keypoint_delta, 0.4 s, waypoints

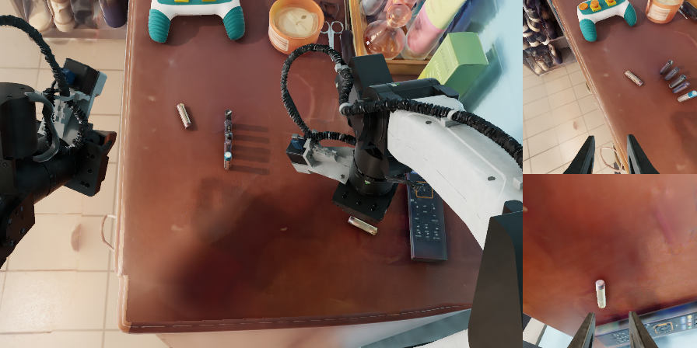R 191 677 251, 12 99 -2, 45 -3 89, 31. L -167 610 309, 29 66 69, 93 -1 -38, 30. Camera 732, 7 92 39, 100 -7 0

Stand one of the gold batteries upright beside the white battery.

R498501496510497491505501483 L500500500505500499496500502
